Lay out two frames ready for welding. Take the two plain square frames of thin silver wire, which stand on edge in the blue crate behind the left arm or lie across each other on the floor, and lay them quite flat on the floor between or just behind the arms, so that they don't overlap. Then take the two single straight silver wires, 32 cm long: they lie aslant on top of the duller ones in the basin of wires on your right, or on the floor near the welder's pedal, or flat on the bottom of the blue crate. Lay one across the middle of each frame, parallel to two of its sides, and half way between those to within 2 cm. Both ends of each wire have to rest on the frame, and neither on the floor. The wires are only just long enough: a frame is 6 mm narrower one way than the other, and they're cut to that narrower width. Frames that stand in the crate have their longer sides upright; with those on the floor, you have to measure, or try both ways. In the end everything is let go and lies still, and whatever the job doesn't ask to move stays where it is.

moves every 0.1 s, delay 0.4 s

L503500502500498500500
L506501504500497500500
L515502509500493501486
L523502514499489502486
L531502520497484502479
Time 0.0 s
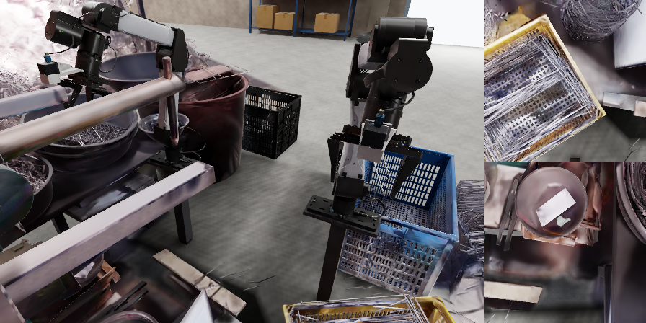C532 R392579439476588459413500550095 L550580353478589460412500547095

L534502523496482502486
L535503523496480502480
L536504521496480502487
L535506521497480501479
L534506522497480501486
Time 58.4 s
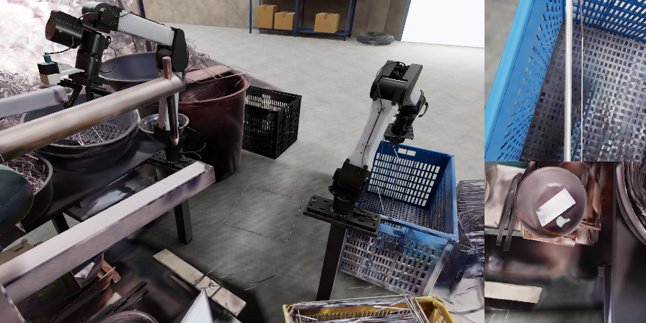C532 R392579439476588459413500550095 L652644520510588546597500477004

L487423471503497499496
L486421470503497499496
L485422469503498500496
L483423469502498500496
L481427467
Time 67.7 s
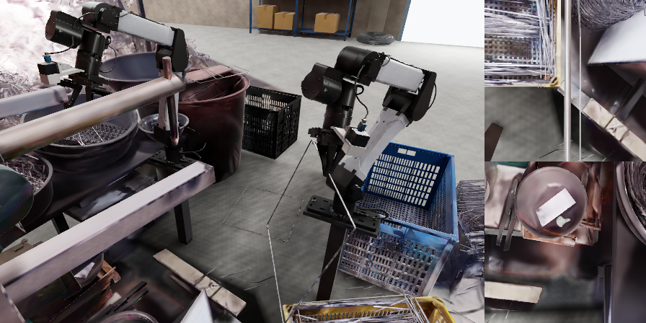C532 R392579439476588459413500550095 L544598392479588457403477501004

L484524529498514490496
L488524529496513490496
L491524529494512489496
L495523529492512490496
L498523530490512490496
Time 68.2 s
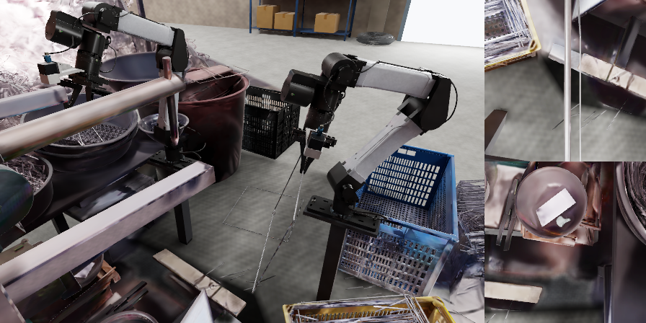C532 R392579439476588459413500550095 L535606406475591467406486531004

L501522529489512492496
L503522528488512493496
L505522527488513494496
L506520527488513496496
L505520527488513497496
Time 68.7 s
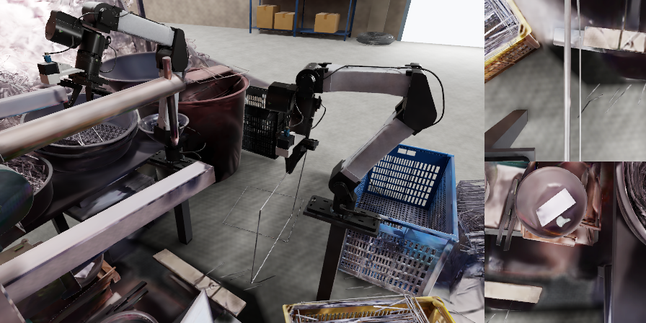C532 R392579439476588459413500550095 L530617423479591463417504556004

L505521526488513498496
L505522525488514499496
L504522525489514500496
L502523525489515501496
L500523524489515501496
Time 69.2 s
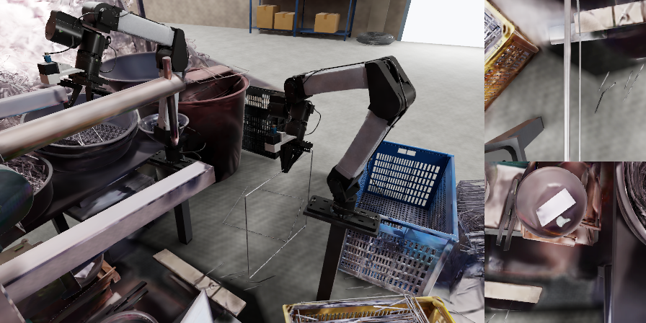C532 R392579439476588459413500550095 L531626437475587457432515571004

L498525523488516501496
L496525522488517500496
L493526521487518499496
L491526521487519499496
L489527522486520498496
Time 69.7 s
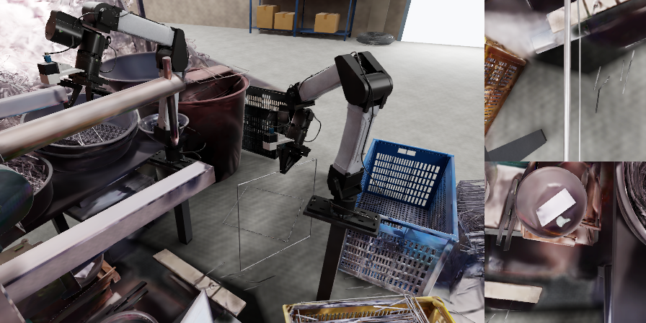C532 R392579439476588459413500550095 L531636451464582455449523583004

L487526524486520498496
L486527524486520498496
L485527522485520499496
L486529519485520498496
L486530518484520498496
